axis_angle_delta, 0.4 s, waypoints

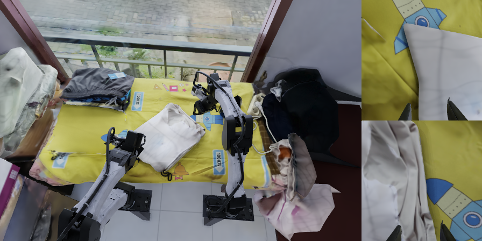R 447 -66 87, 4 42 -90, 60 -74 -32, 38. L 207 232 88, 49 19 -85, 76 -57 31, 37. Camera -142 -5 976, 51 2 -86, 7 -100 2

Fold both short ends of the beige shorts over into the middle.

right position: 2.2 2.7 -4.8; rotation: 0.52 -0.13 0.84 6.9; gripper: 3.7
left position: 0.1 0.6 -4.1; rotation: -0.24 -0.42 0.88 7.7; gripper: 3.7
